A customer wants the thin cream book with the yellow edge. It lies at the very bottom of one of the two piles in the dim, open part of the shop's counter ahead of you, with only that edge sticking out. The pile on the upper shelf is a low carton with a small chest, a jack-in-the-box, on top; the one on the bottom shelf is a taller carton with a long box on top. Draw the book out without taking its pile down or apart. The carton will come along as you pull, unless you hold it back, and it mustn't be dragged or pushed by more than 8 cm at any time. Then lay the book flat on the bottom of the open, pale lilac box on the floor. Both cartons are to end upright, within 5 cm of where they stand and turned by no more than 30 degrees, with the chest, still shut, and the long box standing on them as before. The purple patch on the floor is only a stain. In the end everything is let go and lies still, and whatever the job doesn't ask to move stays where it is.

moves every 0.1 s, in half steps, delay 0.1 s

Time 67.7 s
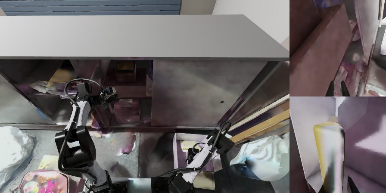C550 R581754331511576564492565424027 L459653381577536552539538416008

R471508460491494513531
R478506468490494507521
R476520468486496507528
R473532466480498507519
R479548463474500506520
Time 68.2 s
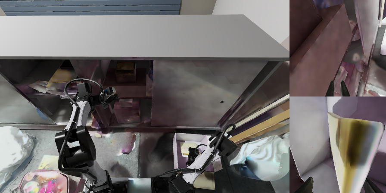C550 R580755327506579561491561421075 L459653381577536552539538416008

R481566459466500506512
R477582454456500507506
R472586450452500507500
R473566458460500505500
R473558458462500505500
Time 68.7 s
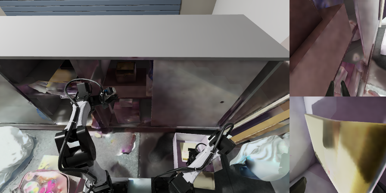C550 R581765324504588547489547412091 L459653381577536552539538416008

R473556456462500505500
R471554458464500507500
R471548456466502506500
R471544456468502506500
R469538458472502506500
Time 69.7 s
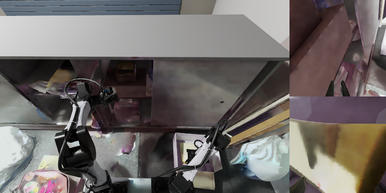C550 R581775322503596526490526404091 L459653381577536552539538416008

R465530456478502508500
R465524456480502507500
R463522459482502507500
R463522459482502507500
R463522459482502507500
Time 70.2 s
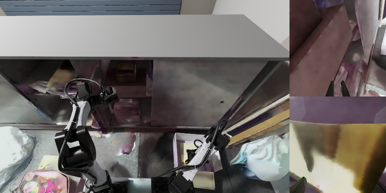C550 R581776321503597523490523403091 L459653381577536552539538416008

R467518462484502505500
R476510472490502505500
R487506481494502502500
R487502485
R489502487
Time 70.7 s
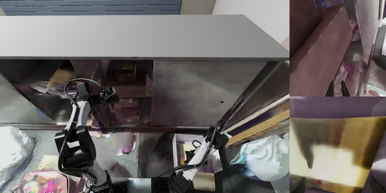C550 R579779318502598518489518402091 L459653381577536552539538416008

R493500492
hold
hold
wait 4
R500484502498500500500
R500468500496500500500
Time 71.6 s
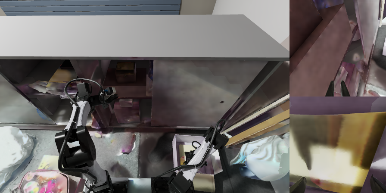C550 R578779316501599516489516402091 L459653381577536552539538416008

R505426512492500499500
R520388533494498494500
R540360555501498488500
R547354561505500484500
R538352551507500485500
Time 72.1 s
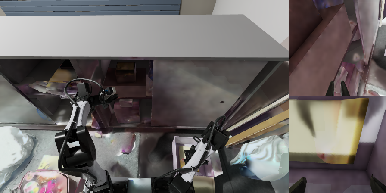C550 R573763314493600504488503401091 L459653381577536552539538416008

R531352542509500485500
R531374538511500487500
R529396536513500487500
R525436534511498489500
R529460538513498487500
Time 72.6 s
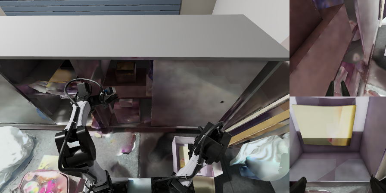C550 R574739315495600502488502401091 L459653381577536552539538416008

R529472536511498489500
R527474534511498489500
R527474536511498489500
R529474536511498489500
R524478532509498491500
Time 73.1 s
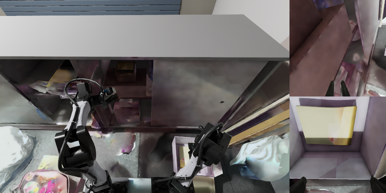C550 R575738317496600504488503401091 L459653381577536552539538416008

R515486519508498493500
R507494508
hold
hold
hold
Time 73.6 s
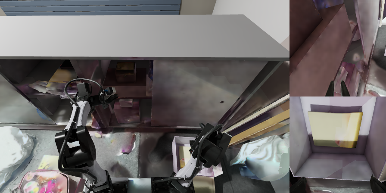C550 R578735320499600507488507401091 L459653381577536552539538416008

hold
hold
hold
hold
hold
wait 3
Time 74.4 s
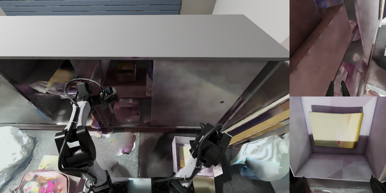C550 R578735320500600508489507401091 L459653381577536552539538416008

hold
hold
hold
hold
hold
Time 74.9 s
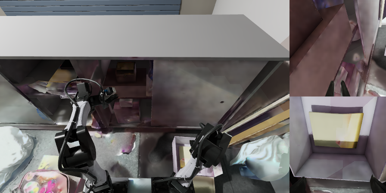C550 R578735320500600508489508401091 L459653381577536552539538416008

done
